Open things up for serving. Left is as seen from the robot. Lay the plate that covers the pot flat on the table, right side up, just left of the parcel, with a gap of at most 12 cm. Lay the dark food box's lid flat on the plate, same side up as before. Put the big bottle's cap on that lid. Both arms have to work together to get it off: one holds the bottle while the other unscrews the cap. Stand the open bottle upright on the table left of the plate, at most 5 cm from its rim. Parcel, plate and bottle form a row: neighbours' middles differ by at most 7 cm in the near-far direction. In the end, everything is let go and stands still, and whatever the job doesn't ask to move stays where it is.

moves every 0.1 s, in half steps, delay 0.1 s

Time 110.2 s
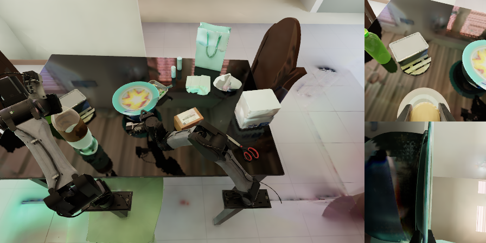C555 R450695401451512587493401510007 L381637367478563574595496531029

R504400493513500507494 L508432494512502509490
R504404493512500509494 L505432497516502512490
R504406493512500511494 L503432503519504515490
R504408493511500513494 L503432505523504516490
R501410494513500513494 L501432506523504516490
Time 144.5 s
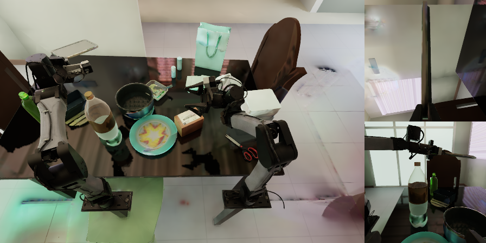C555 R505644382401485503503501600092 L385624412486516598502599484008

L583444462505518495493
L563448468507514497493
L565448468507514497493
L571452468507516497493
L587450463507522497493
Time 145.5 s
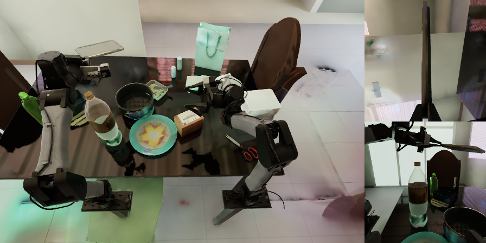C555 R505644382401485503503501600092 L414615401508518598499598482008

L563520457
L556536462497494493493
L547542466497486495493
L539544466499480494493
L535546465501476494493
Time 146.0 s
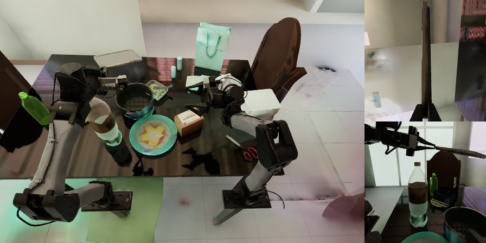C555 R505644382401485503503501600092 L431621392513520597497598480008

L514526477506478493493
L511518478508476492493
L516518477510474492493
L532528470511474490493
L522512478513478489493
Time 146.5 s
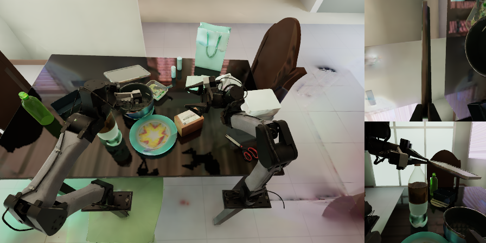C555 R505644382401485503503501600092 L441634385506527596495596474008

L513510480515474487493
L515510479515472487493
L530522470513472487493
L522512478514476485493
L515516481514472485493
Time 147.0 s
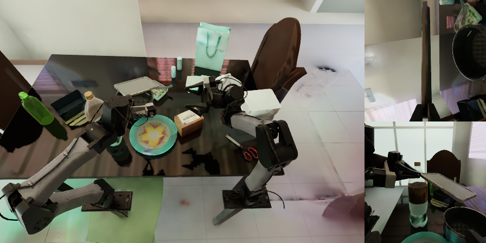C555 R505644382401485503503501600092 L451644378501528596493596472008

L519522480512470484493
L533536473510472486493
L526532484509476488493
L521540482507474489493
L523544479507472489493
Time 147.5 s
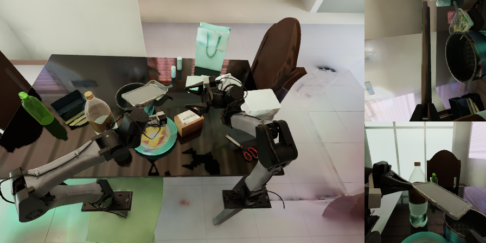C555 R505644382401485503503501600092 L458650372494526596497596474008

L531550472504474491493
L534564469501474494493
L528562468501472494493
L518542476506474493493
L513540478508474492493
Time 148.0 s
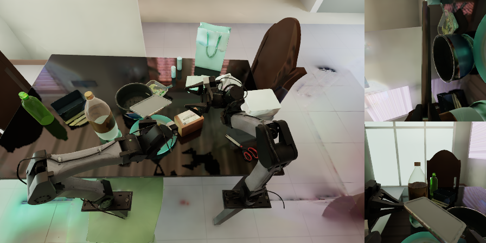C555 R505644382401485503503501600092 L468663366486529595500596471008

L509546480510474492493
L506534485510478494493
L498546489509480496493
L489552493513480497493
L493548494513482499493
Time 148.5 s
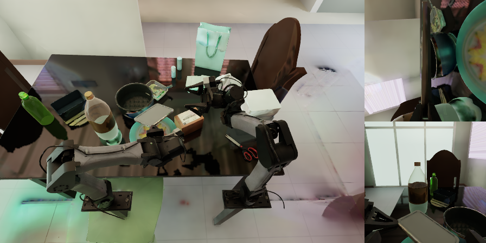C555 R505644382401485503503501600092 L472674363478531592506595470008

L491564496512484503493
L482572496511484505493
L478570497513486505493
L476574496513488507493
L478566499513490505493
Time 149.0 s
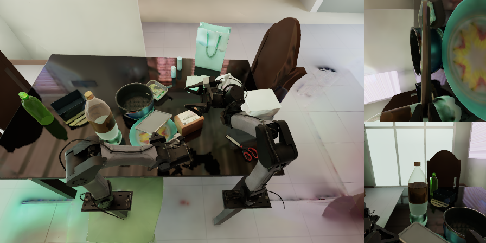C555 R505644382401485503503501600092 L471688362470531590510595471008

L484552500514492503493
L489544502514494501493
L491536504514496501493
L491534504514496503493
L491522502514498503493
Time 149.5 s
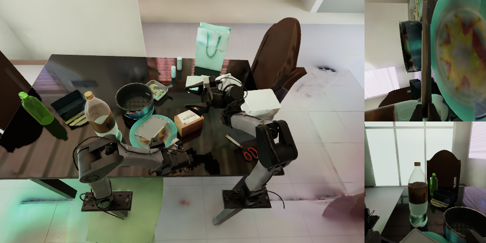C555 R505644382401485503503501600092 L469699362467531589510595471008

L493518503514498503493
L491516502513498505493
L491518504513498507493
L489516502512500509493
L489514502513500507493
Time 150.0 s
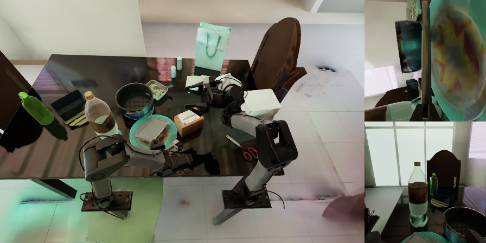C555 R505644382401485503503501600092 L469703362467530589512595472008

L489514502513500507493
L491516502510500509493
L489512502510500509493
L490510500508498510493
L490508500506498510493
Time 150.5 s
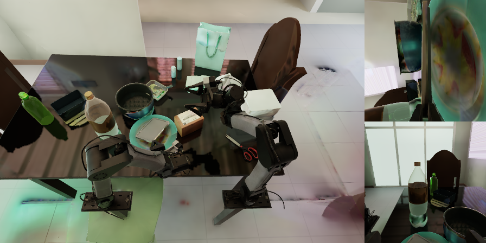C555 R505644382401485503503501600092 L469705362467528590513596475008

L490508500506498510493
L490506500504500509493
L490504500504500509493
L490504500504500509493
L490504498504500509493
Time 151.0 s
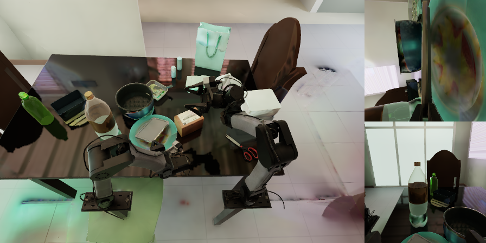C555 R505644382401485503503501600092 L469705362466527590512596476008

L492502498503500507493
L494500499
L496498499
L496496499
hold
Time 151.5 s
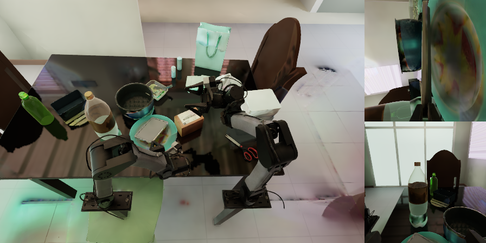C555 R505644382401485503503501600092 L468706362465525591510597477008

hold
hold
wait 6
L502502500499500498514
L502506500495500497500
L500512500491500496512
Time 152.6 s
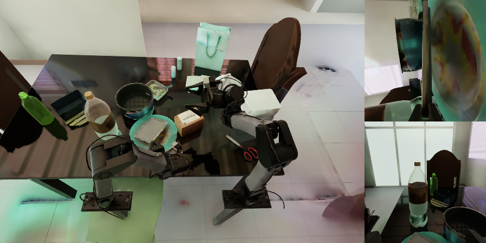C555 R505644382401485503503501600092 L468706362465525590508597477015

L501518502487500493500
L504522501482500488511
L510524502479500483511
L512524503474498479515
L512526501470498479510
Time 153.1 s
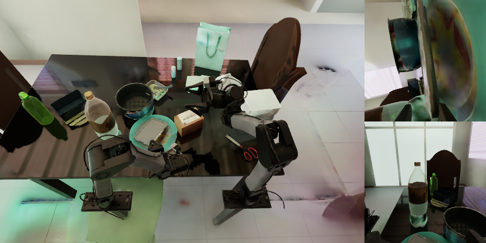C555 R505644382401485503503501600092 L467708362466530589507595470033

L515524495469498476505
L519520490469500476500
L523508481472500479500
L524498475476500482500
L527476473479500483507
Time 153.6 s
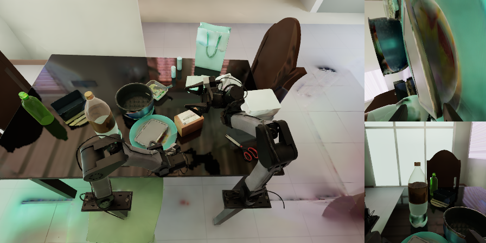C555 R505644382401485503503501600092 L467710360467545583513589457040

L527458473484498482507
L527440482484498474500
L523432491483496467500
L518430504481500459500
L519430515480504452500
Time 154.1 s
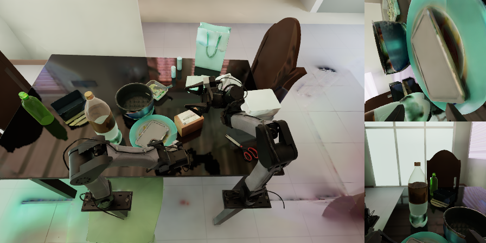C555 R505644382401485503503501600092 L470700357473553580522584451047

L519426523483510451506
L533420526486516447506
L542438520490518456500
L548430522496520454500
L548422522501524453500
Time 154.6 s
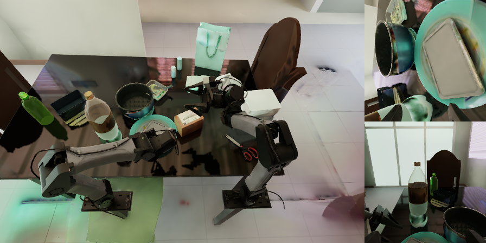C555 R505644382401485503503501600092 L467686360486563576538574445052

L546416523505522452500
R486500499 L545398525511524451500
R474500498 L546390523515528452500
R466500498 L544388523517528453500
R453498499500498502500 L539380519522528452506
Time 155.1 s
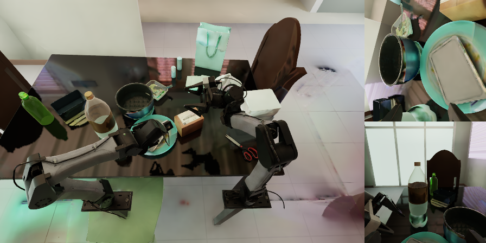C555 R504645381401485503502501600092 L466675363503563578545569443052

R446496502 L537372517526530453506
R443498507 L536368515529530455500
R430508510496502501500 L524366520526528459500
R416518515494502501500 L513366524524526460500
R420522516492502500500 L509378525520524466500
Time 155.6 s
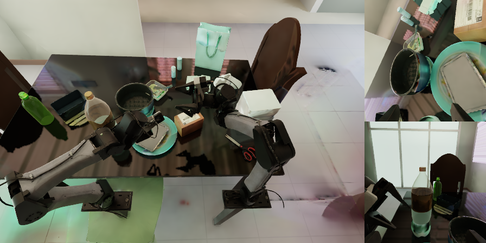C555 R494641378402483499499498600092 L463660364518554582550567445057

R420520516494502501500 L498392526512524468500
R422518517494504501500 L487404528503522472500
R420516516 L475414529498520475500
R419518514496502501500 L473426518491522475500
R419520514 L474444512485524476500
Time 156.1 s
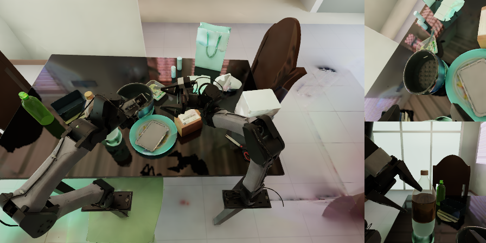C555 R479641377402481497497499600092 L451645371521551584560561448057

R417520513 L473450510484522474500
R438522512 L497458505489524477500
R438520512496502499500 L499450498494524472500
R433522513 L491442494497524469500
R419522512496500499500 L470428495498518465500
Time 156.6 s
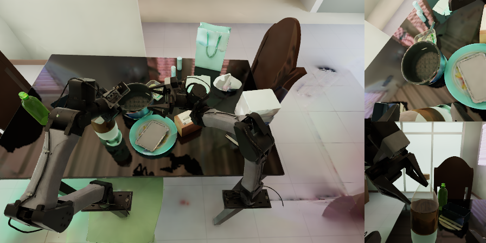C555 R467641377402479496496499600092 L438641372525559577567547442057

R435526507 L490436498503520470500
R433526507 L500436490505522468500
R430526508496502499500 L497432485506522465500
R416524507 L477416482512514460500
R405528502496500499500 L474418488513514456500
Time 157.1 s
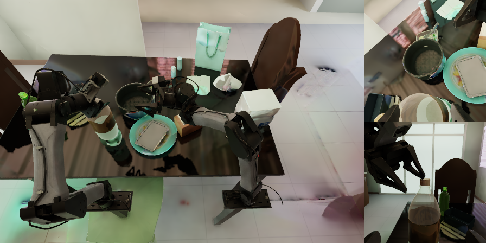C555 R455640377403477495495499600092 L425632370529558576576534445057

R401530503494500499500 L482432490513520454500
R414530506 L495444495512522458500
R426534507495502497500 L499464506512524460500
R437534508495502497500 L502474511511526463500
R440532509 L496478518512524466500
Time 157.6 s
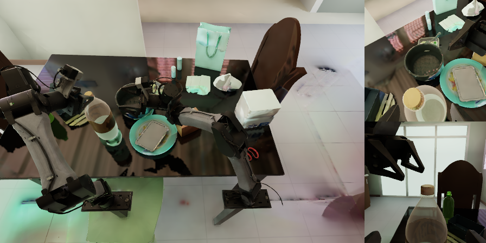C555 R441640375403475493493500600092 L415627368538552576584515448057

R447534506 L498478518513522470500
R454536505 L502474517516520475500
R458536504497500495500 L507470516517518479500
R462536505 L505470515517516481500
R464536504 L502472517517514481500
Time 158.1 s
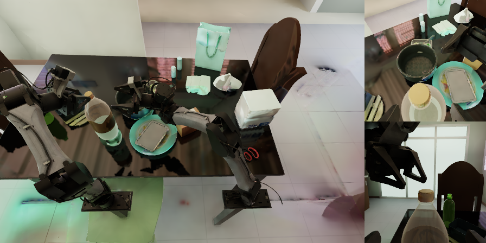C555 R434639375404474493493500600092 L411630370547550573584502445057

R464538504 L500472516517514481500
R463538501 L498474518517512481500
R465536502 L500472518517512481500
R471538501 L503468515518512484500
R477538503 L507466514520512486500
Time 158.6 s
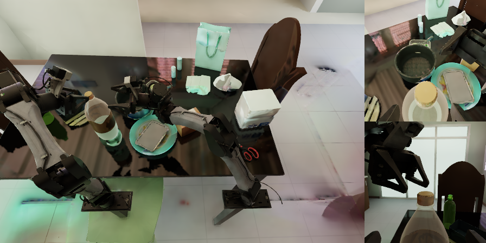C555 R431639375404474493493500600092 L409632371550548572583497444057

R479538503 L509464512519510488500
R481536504 L509464512521510491500
R479536503 L507464512519510490500
R483534502 L507466512519510490500
R489522502 L508472510514508491500
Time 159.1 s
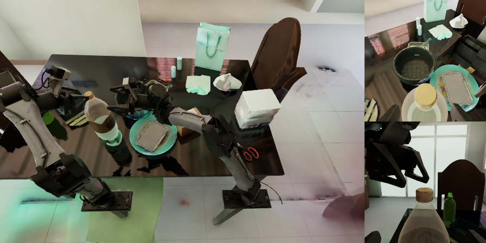C555 R429642376403476493493501600092 L409630371552546572582497443058

R496506501 L509480506512506493500
R500494500 L505486503509504496500
R502492500 L503490503507502497500
L500496502
hold
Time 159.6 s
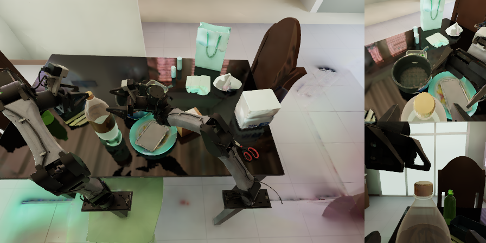C555 R428644376403477494493501600092 L410627372556539573580497440058

hold
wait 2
L500504498
L500504498
L500504498
hold
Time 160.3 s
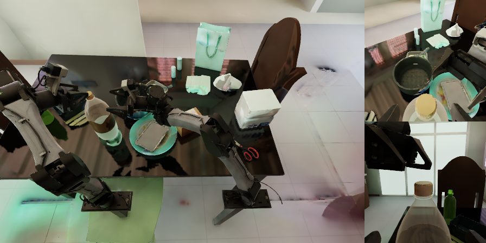C555 R428644376403477494493501600092 L410627372556539573580498440058

hold
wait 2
R488498499 L505506505500504500500
R476500498 L508512510502510500500
R454502495 L513520515502514499500
R438514492 L514524520505518497500
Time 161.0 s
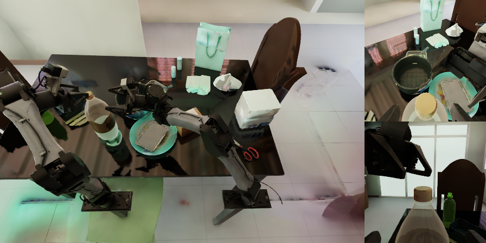C555 R427642376404474493493499600092 L410628373556539573580497440058

R448524494495500495500 L514520520505516497500
R451530497494500492500 L510518519505516497493
R458528504494502492500 L508516516505514497493
R459524507496504493500 L509516514505514497495
R468524505496502493500 L509514512503512495500
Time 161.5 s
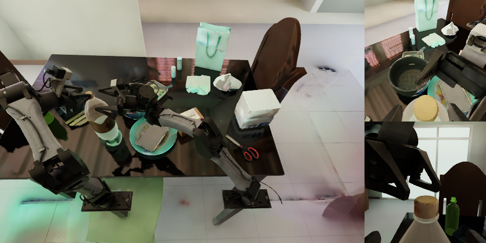C555 R418641374404473492492498600092 L411632374561538570576497435051

R471528501494502492500 L509512512503510495500
R475530502494502492500 L509512512503510495500
R475532502496502493500 L509514512505512497500
R475530500496502493500 L509512512505512497500
R473530500496502493500 L509514512505512497500
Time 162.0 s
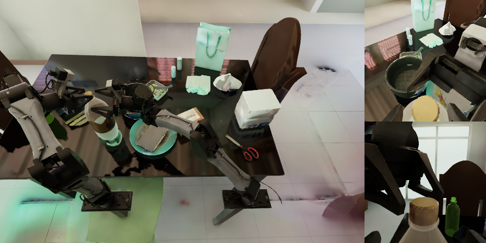C555 R414643374404473492492499600092 L412634375563537568574497433051

R475530500496502493500 L509516512503512495500
R480528499496500493500 L509514512503510495500
R485528501496500493500 L507508512503508497500
R489524502497502495500 L506506510501508496500
R491522502 L506502510501506496500
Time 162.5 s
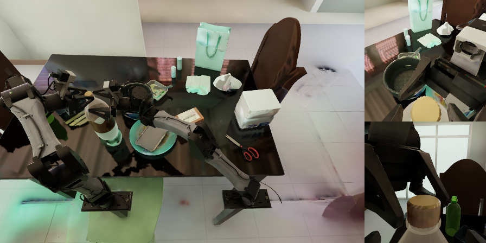C555 R412644374404474492492500600092 L413635375565536567572498431051

R491520502 L506502510501506496500
R492520500 L506500508501506496500
R492518500 L504500507501504496500
R494512499 L503498505
R496508499 L502496500
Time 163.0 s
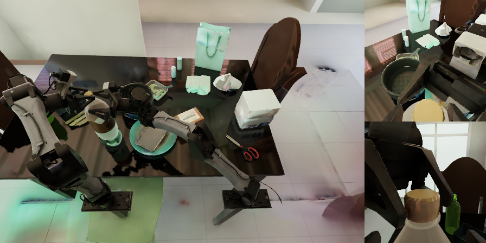C555 R411646374403475493493500600092 L413636376567535565571497429051

L502496499
hold
hold
hold
R502498500500498500465 L500498500502500500464
